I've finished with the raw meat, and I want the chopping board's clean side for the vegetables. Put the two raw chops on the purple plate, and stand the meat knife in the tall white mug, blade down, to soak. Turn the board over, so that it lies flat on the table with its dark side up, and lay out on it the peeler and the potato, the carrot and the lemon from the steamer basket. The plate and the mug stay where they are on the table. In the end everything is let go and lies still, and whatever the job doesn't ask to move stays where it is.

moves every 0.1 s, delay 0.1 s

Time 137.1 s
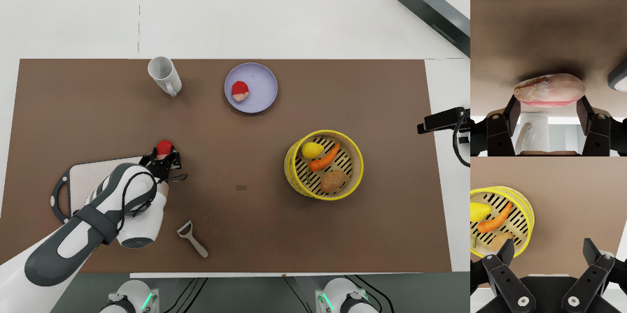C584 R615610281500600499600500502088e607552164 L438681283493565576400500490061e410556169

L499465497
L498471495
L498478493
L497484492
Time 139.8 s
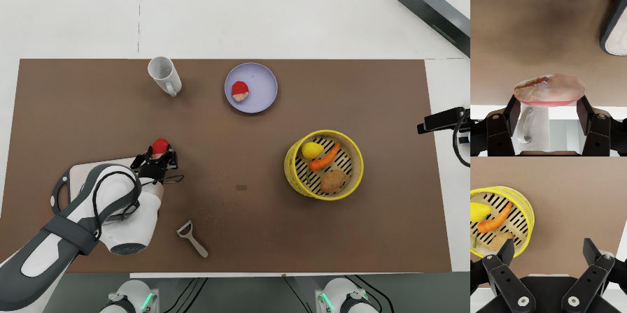C584 R615610281500600499600500502088e607552164 L438671282493565576400500491061e408554162

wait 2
L517499510500502499490
L534498521500503499490
L555498535500505498490
L568500544500507498490
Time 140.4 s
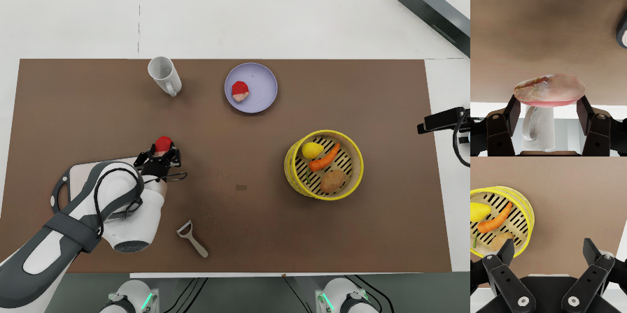C584 R615610281500600499600500502088e607552164 L443670285495564576400501492061e409555165

L574502550499507498490
L575504552499507499490
L575504554499507499490
L575502555500507499490
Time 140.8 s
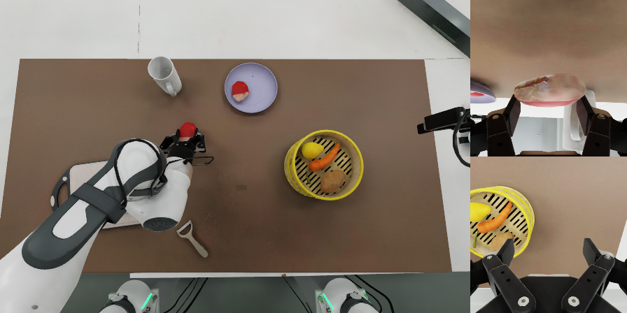C584 R615610281500600499600500502088e607552164 L465669298501565576400504498061e415560176

L575501556500507498490
L575499556501507498490
L575498557501507498490
L575498557501507498490
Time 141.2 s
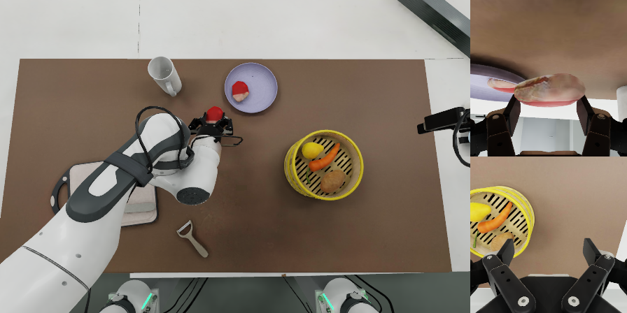C584 R615610281500600499600500502088e607552164 L487669312508565575400506505061e422571188

L576498558501507498490
L576498559501507497490
L570501556501506497490
L564504554501506497490
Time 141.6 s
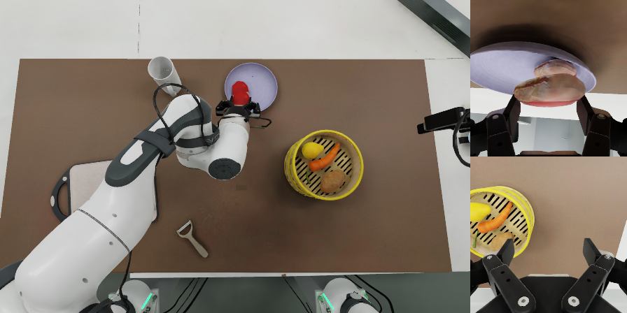C584 R615610281500600499600500502088e607552164 L510668326514566574401508512061e429587199

L548512545502504497490
L535518538502503497490
L518521527502501498490
L508521520
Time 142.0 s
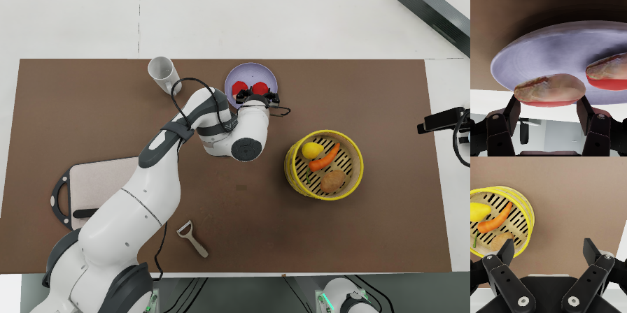C584 R615610281500600499600500502088e607552164 L525673336519565573402510517061e436606206

L501513514
L499505511
L498498509
L497498506
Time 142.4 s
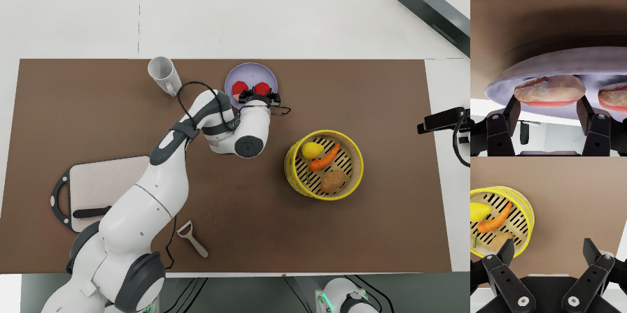C584 R615610281500600499600500502088e607552164 L527679338519565574402511517061e438615208

L497498506
L496498506
L496498506
L496498505
L497498505
L497498504
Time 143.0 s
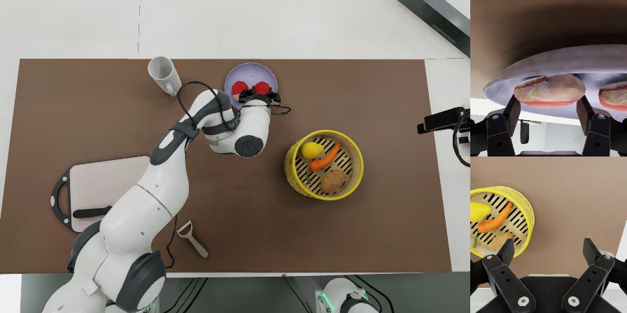C584 R615610281500600499600500502088e607552164 L527679339519564574402510517061e439615208

L497498503
L498498502
L499498501
hold
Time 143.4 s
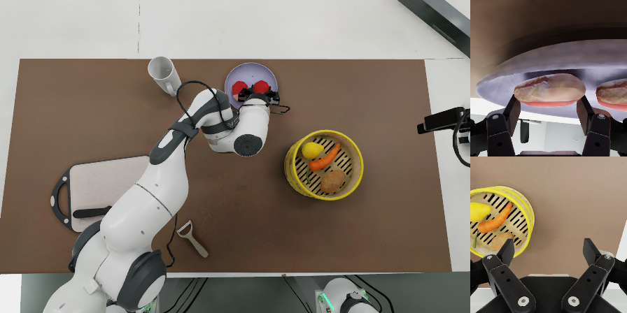C584 R615610281500600499600500502088e607552164 L526679340519564574402510517061e439616208

hold
hold
hold
L501500499500500500514
L501500499500500500512
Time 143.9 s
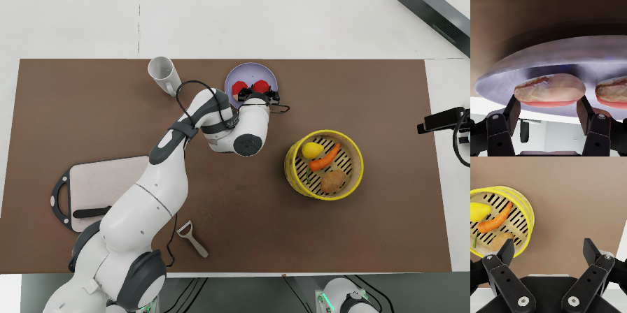C584 R615610281500600499600500502088e607552164 L526679340519564574402510517061e438616208

L501500499500500500512
L501500499500500500506
hold
hold
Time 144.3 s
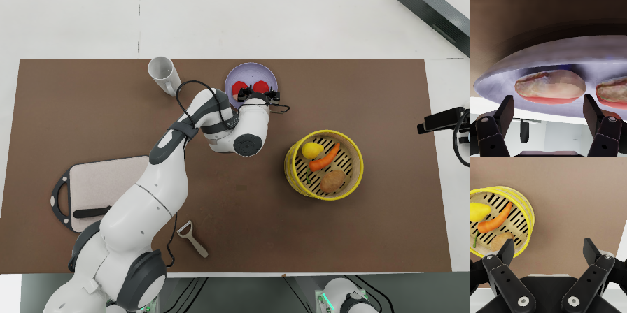C584 R615610281500600499600500502088e607552164 L527678340519564574402510517073e438616208

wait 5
L497487498
L496474497499499500500
L484466488498495499483
L471463478497490499483
L449474461494483498485
L430484447492478499500
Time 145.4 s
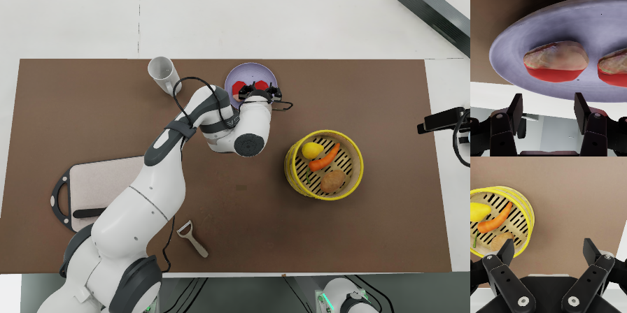C584 R615610281500600499600500502088e607552164 L526670339518563575402514512056e437609207

L414492437492475500500
L404496430492473500500
L400498426492473500500
L400498424492472500500
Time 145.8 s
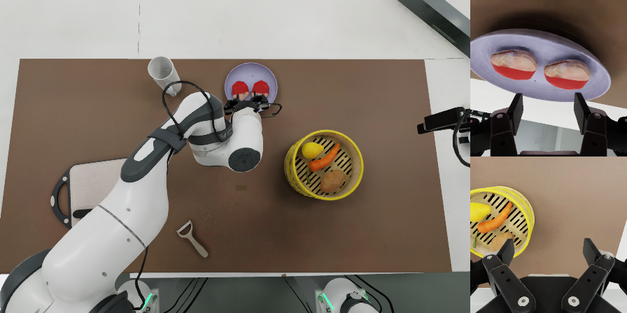C584 R615610281500600499600500502088e607552164 L509668326504569572402518488056e432587199

L401497424493472499500
L404497424493472498500
L406497425493472497500
L407496426493472497500
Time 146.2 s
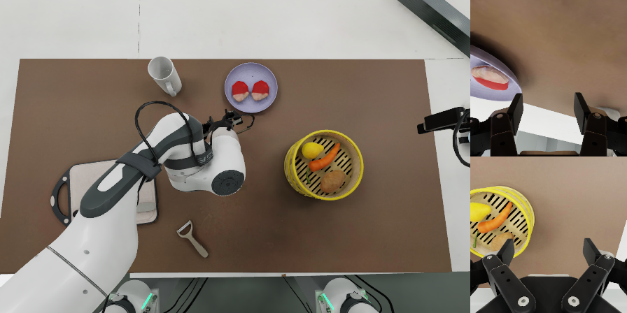C584 R615610281500600499600500502088e607552164 L485669308486574565409517461056e424570186

L409495426493472497500
L410495427493471497500
L411494427494471496500
L413494427494472496500
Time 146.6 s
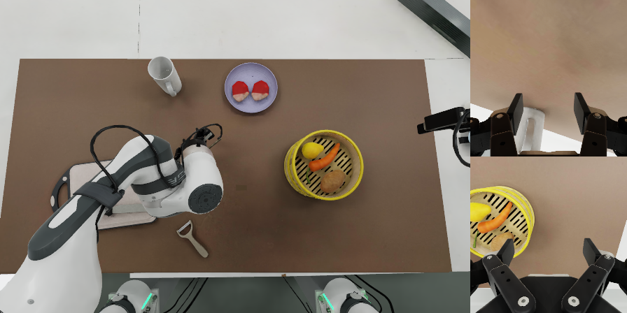C584 R615610281500600499600500502088e607552164 L462669290472580553424515437056e418560173

L414494427495472496500
L414493428495472496500
L416493428495472496500
L417493428495472496500
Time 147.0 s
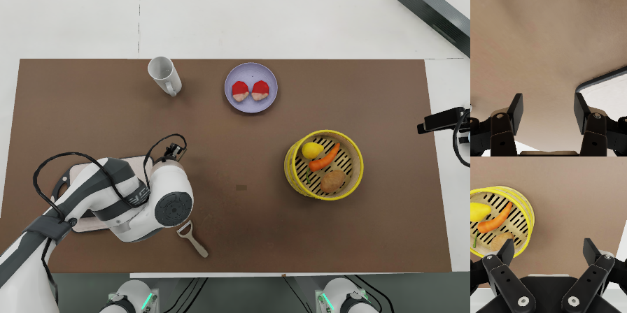C584 R615610281500600499600500502088e607552164 L438670272463585537445512417056e412553159

L418493428496472496500
L420494428496472496500
L421494428496472496500
L423494428496472496500
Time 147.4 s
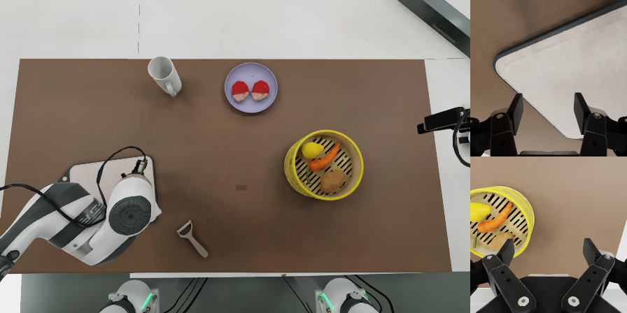C584 R615610281500600499600500502088e607552164 L415670254458588520470507405056e406550146

L427495431496473496500
L430495433496474496500
L443496442497478496500
L454496450498482497500
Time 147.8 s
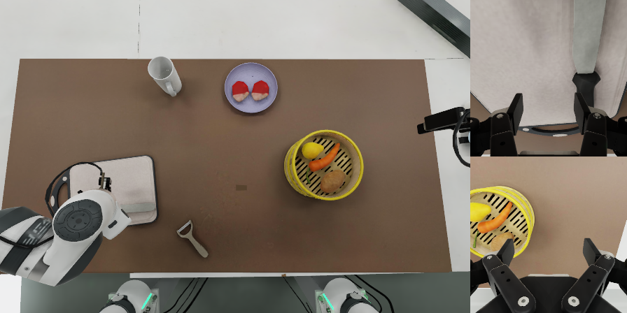C584 R615610281500600499600500502088e607552164 L393669237457590502497501400056e402549134

L473496465500489497500
L487496477501494498500
L496496484
L499497487
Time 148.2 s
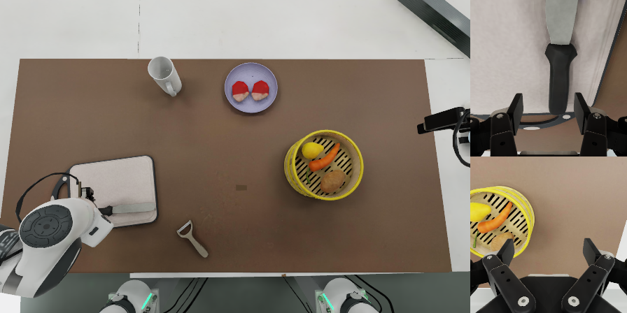C584 R615610281500600499600500502088e607552164 L384669229459591496509499400056e401550128

L499497488
L498497488
L498496490
L498496493
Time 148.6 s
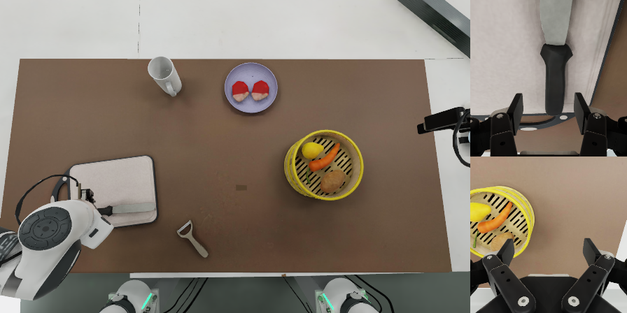C584 R615610281500600499600500502088e607552164 L384669228459591495509499400056e401550126

L498497496
L499499498
hold
L500501501
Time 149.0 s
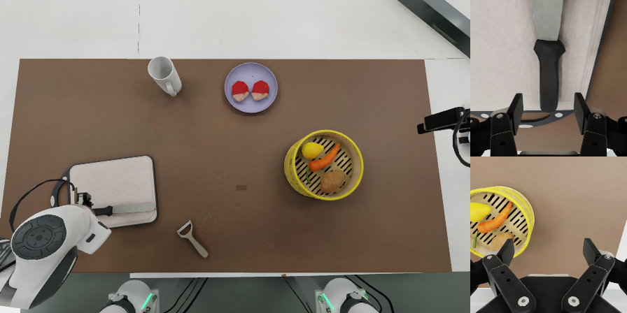C584 R615610281500600499600500502088e607552164 L384668226460591497510501401056e400550123

L500502502
L500501502
L500501502
L500501502
L500501502
L500501502
L500501502
L498511502
L495521502
L494530502
L492536503
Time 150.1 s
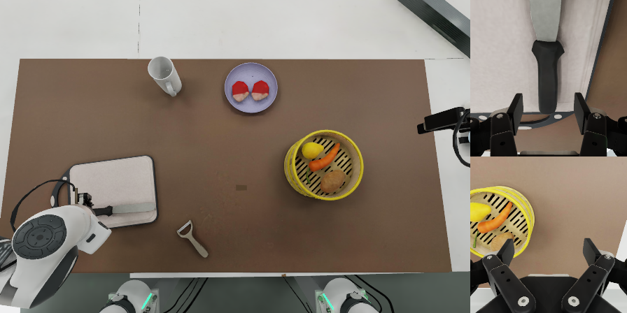C584 R615610281500600499600500502088e607552164 L384670225460592496510500401056e401550124

L492531503
L492525504
L494515504
L496509505502501503500
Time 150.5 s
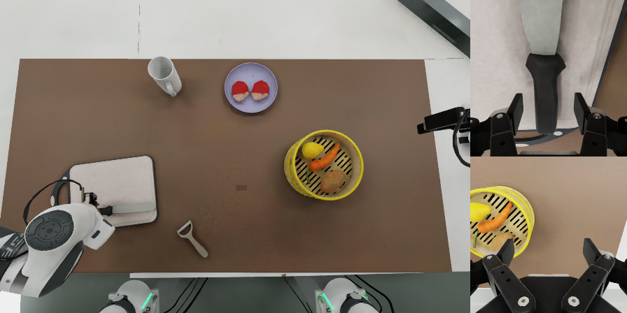C584 R615610281500600499600500502088e607552164 L382678225462592494510498401056e401550130

L496505504502501503500
L497503504502501503500
L497503504502500503500
L497503504502500503500
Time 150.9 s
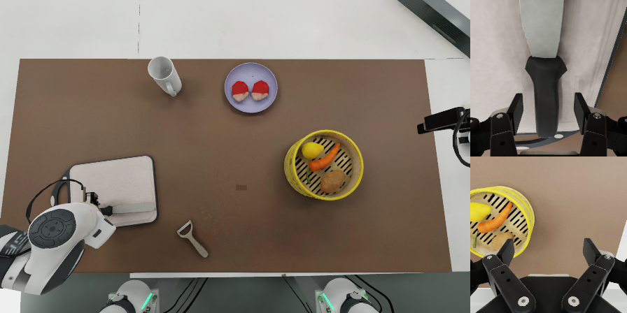C584 R615610281500600499600500502088e607552164 L382679225461592494510498401056e401549131

L498503503502500502460
L499504502501500501460
L500503501500500500460
L500501500500500500461
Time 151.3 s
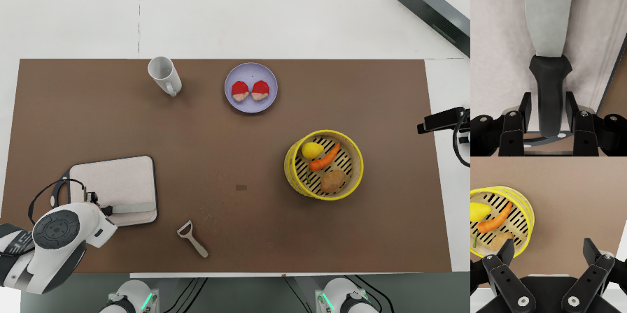C584 R615610281500600499600500502088e607552164 L381679226460591496510500400033e401549132

L500500501500500500474
L500500500500500500474
L500500500500500500474
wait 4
L500488500
L500476500
L500468500
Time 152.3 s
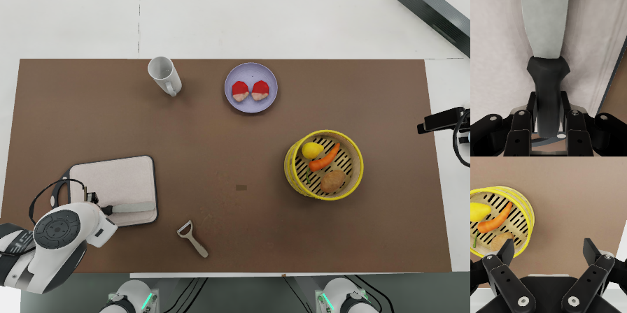C584 R615610281500600499600500502088e607552164 L381679226459591496510500400026e401549132

L500461500
L503466498
L506474495
L507482493499501497490
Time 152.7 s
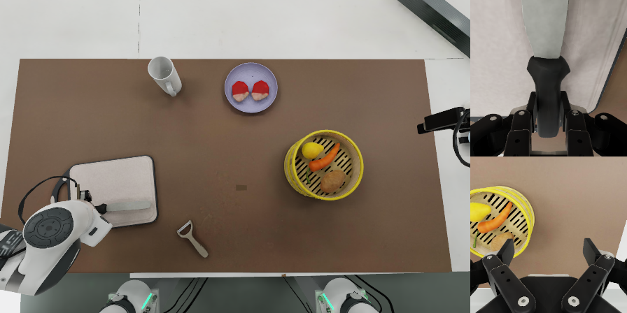C584 R615610281500600499600500502088e607552164 L379673228457590496510501401026e401550130

L508487492499501497490
L508488492499501497490
L508489492499501497490
L506489494
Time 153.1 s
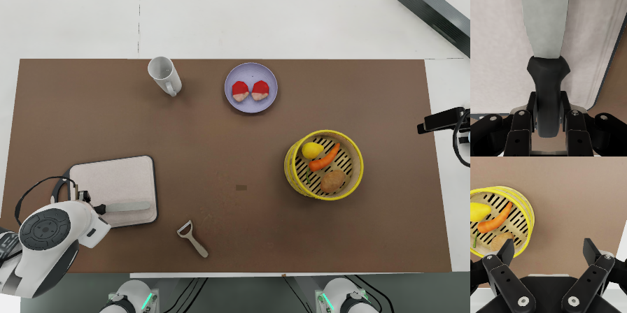C584 R615610281500600499600500502088e607552164 L380672227458591496510500401026e401550128

L504491496
L502495497
L501500498
L500503498
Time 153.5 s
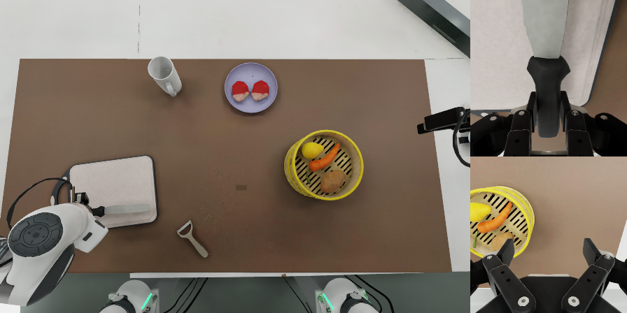C584 R615610281500600499600500502088e607552164 L381668226459591497509500400026e400550124

L500504498
L500503500
L500502501
L500501502
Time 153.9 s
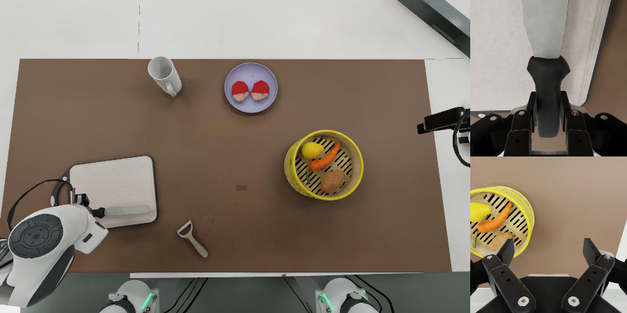C584 R615610281500600499600500502088e607552164 L381669225459591496509500400026e400550123

L500501502
L500501502
L500501502
L500501502
L500501502
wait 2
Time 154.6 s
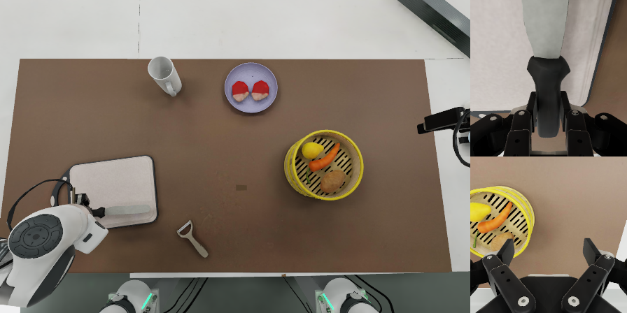C584 R615610281500600499600500502088e607552164 L381669226460591496509500400026e400550124

hold
L506491519501503506490
L512480537503506511490
L520466559505509519490
L524458574506511524490
L527455582506511526490
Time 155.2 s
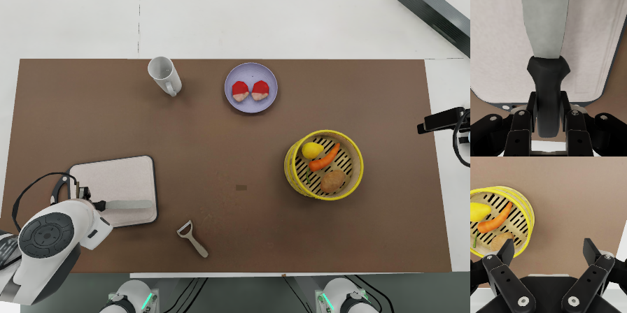C584 R615610281500600499600500502088e607552164 L385663234452588504502506400026e402550126

L528455586505511526490
L527455587505510525490
L527454587505509523490
L527452587505508522490
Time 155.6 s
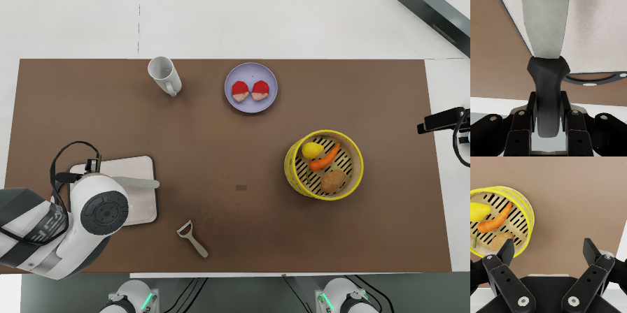C584 R615610281500600499600500502088e607552164 L394648257434573518486511402026e406550140

L527451587506508522490
L528450586506508521490
L529450586506508521490
L529450585506508521490
